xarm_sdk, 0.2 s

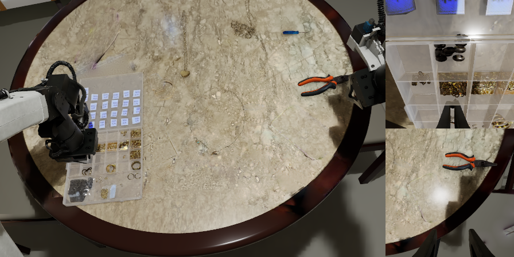R 420 -287 167, 39 14 -91, 34 -94 0, 40. L 338 327 15, -1 0 -100, 12 -99 0, 5. Camera 10 -17 727, 50 10 -86, 5 -99 -9
right.set_servo_cartesian([420.4, -287.3, 167.5, 179.7, -24.3, 20.0])
right.set_gripper_position(363)
left.set_servo_cartesian([338.4, 326.5, 15.4, 180.0, 0.7, 6.6])
left.set_gripper_position(48)

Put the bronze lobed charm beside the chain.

right.set_servo_cartesian([420.3, -287.2, 167.7, 179.8, -24.3, 20.1])
right.set_gripper_position(365)
left.set_servo_cartesian([336.3, 326.3, 50.3, 180.0, 1.2, 6.6])
left.set_gripper_position(15)
